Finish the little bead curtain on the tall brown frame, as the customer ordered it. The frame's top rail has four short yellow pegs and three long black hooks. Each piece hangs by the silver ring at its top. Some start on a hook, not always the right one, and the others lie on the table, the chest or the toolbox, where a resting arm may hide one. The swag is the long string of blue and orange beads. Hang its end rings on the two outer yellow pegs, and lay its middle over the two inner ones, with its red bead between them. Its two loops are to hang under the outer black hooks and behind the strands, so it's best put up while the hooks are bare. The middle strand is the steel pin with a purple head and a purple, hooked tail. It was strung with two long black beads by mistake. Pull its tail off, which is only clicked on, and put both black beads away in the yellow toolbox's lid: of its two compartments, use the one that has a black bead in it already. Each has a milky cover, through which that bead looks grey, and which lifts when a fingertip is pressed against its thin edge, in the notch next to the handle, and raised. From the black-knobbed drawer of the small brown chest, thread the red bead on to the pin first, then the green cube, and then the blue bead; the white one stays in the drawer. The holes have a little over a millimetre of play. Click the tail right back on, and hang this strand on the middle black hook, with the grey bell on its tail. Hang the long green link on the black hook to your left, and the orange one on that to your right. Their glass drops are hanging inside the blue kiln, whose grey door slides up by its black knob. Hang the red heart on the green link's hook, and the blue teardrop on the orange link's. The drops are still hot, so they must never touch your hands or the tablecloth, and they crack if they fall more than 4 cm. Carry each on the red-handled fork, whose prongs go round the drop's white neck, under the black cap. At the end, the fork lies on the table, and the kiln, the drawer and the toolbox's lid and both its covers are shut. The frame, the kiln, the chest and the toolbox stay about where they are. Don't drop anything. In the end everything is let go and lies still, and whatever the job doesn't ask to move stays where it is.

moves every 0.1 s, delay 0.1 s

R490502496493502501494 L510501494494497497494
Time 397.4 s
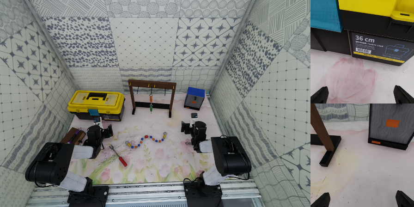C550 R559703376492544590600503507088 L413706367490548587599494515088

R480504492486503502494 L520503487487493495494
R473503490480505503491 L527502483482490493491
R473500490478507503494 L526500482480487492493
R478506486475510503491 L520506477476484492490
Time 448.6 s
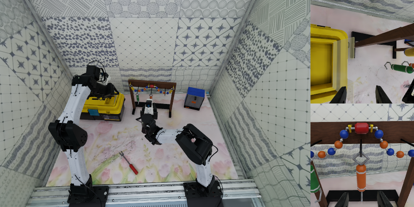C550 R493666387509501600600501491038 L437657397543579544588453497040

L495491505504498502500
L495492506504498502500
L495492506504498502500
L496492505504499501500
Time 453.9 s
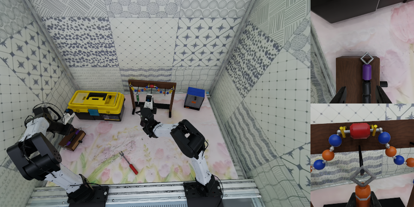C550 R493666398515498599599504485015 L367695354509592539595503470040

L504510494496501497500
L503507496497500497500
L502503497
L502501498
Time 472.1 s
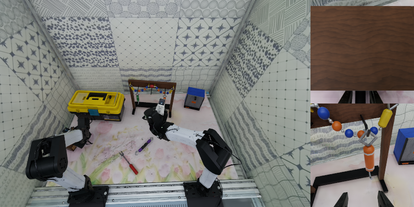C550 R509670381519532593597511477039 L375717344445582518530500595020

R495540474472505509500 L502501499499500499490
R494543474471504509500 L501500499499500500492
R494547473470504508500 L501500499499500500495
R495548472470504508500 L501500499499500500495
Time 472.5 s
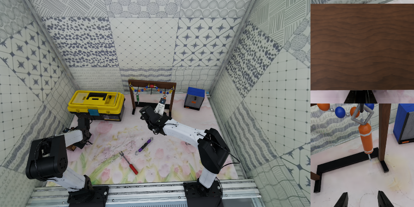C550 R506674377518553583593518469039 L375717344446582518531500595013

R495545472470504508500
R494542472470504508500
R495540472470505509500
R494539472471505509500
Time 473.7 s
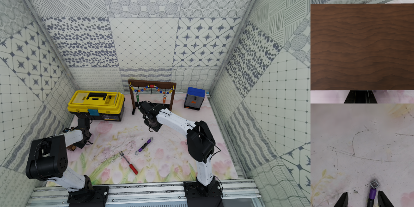C550 R497696361498596528582518445039 L375717344446582518531500595013

R492530469470504510500
R495524474476503507500
R496523474478503506500
R497520475479503506500
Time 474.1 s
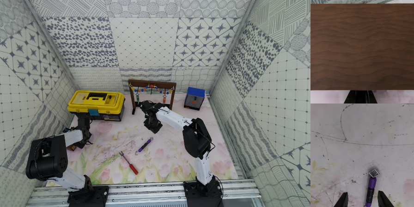C550 R494701357488599508578514439039 L375717344446582518531500595013

R497521477479503505500
R500519480483502503500
R500517481484502502500
R500515481485502502500
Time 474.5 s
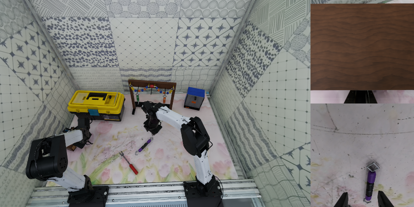C550 R492704354482598496576511436039 L375717344446582518531500595013

R501517481484502502500
R502518481483502502500
R502517481483502502500
R502514482485502501500
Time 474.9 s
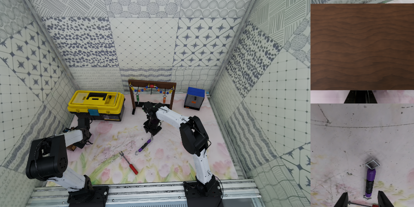C550 R491706352478597489574509434039 L375717344446582518531500595013

R503511484488501500500
R503509485490501499500
R505509487491500498500
R505509487491500498500
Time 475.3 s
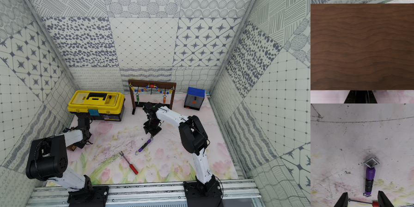C550 R490707351476596485574508433039 L375717343446582517531500595013

R506510488492500497500
R506509489493500497500
R505506492495500498500
R503503495497500499500
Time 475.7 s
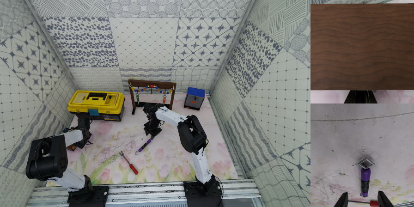C550 R491709349477595479574503432039 L375717343446582517531500595013

R502501498
R501501499
hold
hold
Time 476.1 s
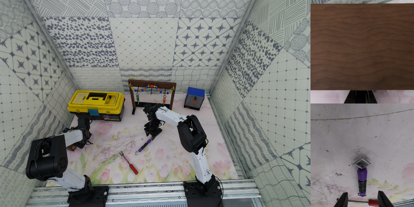C550 R492709348478595478573501432039 L375717343446582517531500595013

hold
R496513496499499499500 L511500496
R491525493 L523500493
R492524494 L521500492
R491524494 L523500490
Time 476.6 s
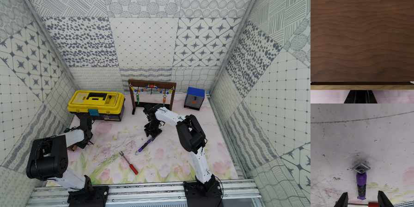C550 R492713347479595476573499432039 L378717343445582516529500596013

R490519495 L523500490
R489518496 L524500489
R491514497 L516500492
R493509499 L513500493
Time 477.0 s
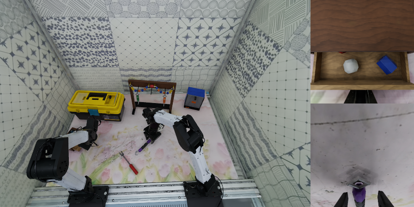C550 R491719346480595475574498433039 L385717341445582516529501596013

R494504500 L512500493
R495502499 L513500493
R495502498 L512500493
R496502498 L510500494
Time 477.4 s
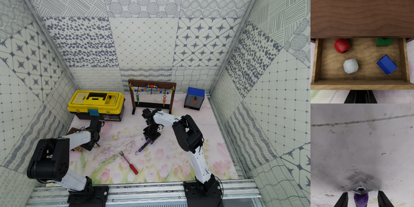C550 R490720346479595476574499432039 L389717340445582516529501596013

R497502498 L510500494
R498501498 L510500494
L509500494
R499500500500500500493 L506500495
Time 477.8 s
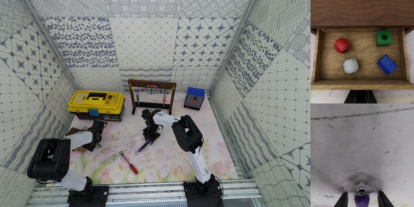C550 R489720345479595476574500432039 L392717339445582516529501596013

R500499500500500500493 L504500496
R500499500500500500486 L502500496
R500499500500500500486 L502500496
R500499500500500500486 L502500497
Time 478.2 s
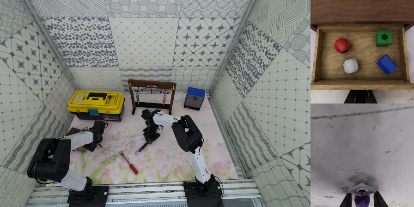C550 R489721345479595476574500432025 L392717339445582516529501596013

R500499500500500500487 L501500497
R500499500500500500490 L501500497
R500499500500500500490
R500499500500500500494
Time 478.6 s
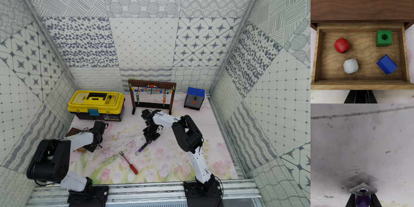C550 R489721345479595476574500432017 L393717338445582517530500595013

R500499500500500500494
R500499500500500500494
hold
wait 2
R500489500 L500500501500500499514
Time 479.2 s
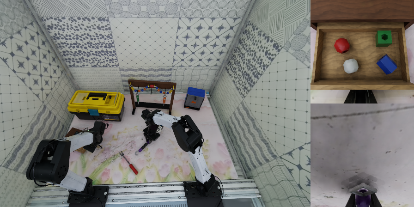C550 R489721345479595476574500432017 L393717338445582517530500595013

R500479500 L500500501500500499513
R501470500498500502490 L508489498500501499516
R501463501497501505490 L517477496500503499507
R501460499495501509490 L525471495500509499505
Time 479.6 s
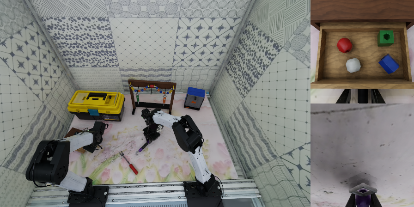C550 R489718345480595474574498432017 L394716336445582517531501595030

R502458497493501512490 L529470497500514499500
R502465499495500510490 L528474497499519500500
R501473501498500508490 L527477497497521500500
R499481501500499506490 L528479498496524500500
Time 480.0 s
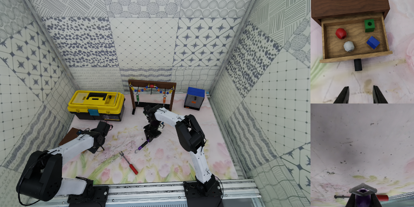C550 R490711344473591468572497431017 L403707335449582526544499590032

R499484501501499505490 L529480498496525500500
R499484502501498504490 L531480499496526500500
R500485502502498504490 L532479499497527499500
R500486503502499503490 L532478500497527499500
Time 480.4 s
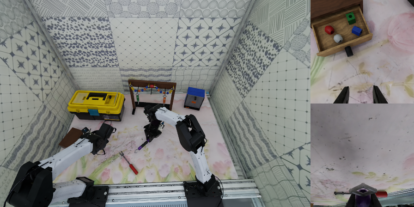C550 R490710343472590467573497431017 L411701333456583535565502576032

R500490503502500502490 L533477500497527499500
R501495503 L534478501497527499500
R500500502 L534479501497528499500
R500502501 L534480500497528499500
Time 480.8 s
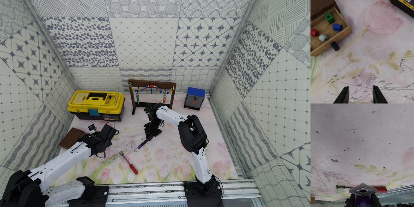C550 R489706344470590468573501432017 L420695332467584544582503557032

R500502501 L535481500498528499500
R500502501 L538483500498528499500
R500502501 L538485500498528498500
R500503500 L539486500498528498500
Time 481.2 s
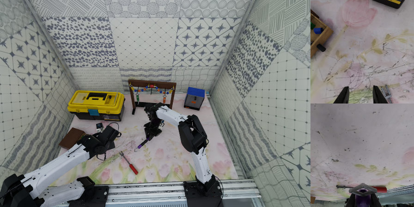C550 R489706344470590468573501432017 L429691331479585548594505533032

R500503500 L540487500499528497500
R500503500 L542488500499528497500
R501503500 L543490500500528497500
R500503500 L545491502500528496500
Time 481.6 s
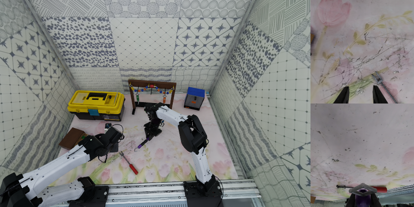C550 R489706344469590469573501432017 L438690328490587548599507508032

R500503500 L547493502500529495500
R501503500 L549495503500529495500
R500503500 L550497502501529495500
R500503500 L552497502501529494500
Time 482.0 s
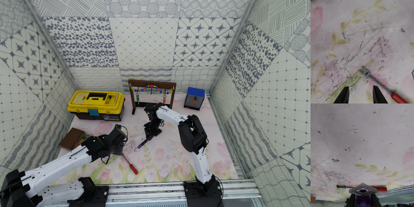C550 R489706344469590469573501432017 L448691326503589546598506482032

R500503500 L552497502501529494500
R500503500 L553496502501529493500
R501503500 L553495502501529493500
R500502500 L544493504502522493500
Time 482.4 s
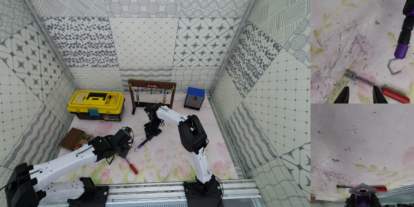C550 R489706344470590468573501432017 L458694325514590540590505457032

R500502500 L541494505502520493500
L538495506502518493500
L538496506502517493500
L534494506502514493500
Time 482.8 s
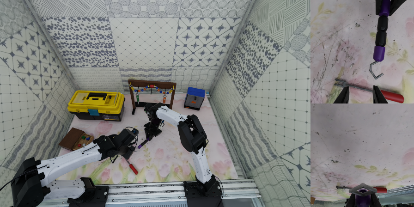C550 R489706344470590468573500432017 L465695324521591535582503442032

L530495508503511493500
L527495510503508493500
L525497511503506493500
L523498511503505493500
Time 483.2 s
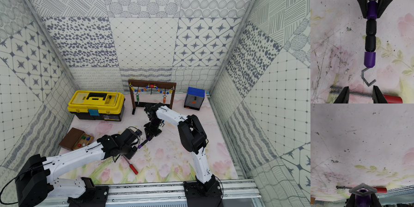C550 R489706344470590468573500432017 L469697325524591533577503436032

L522499511503504493500
L521501511502504494500
L519501509502504495500
L517500507501504495500
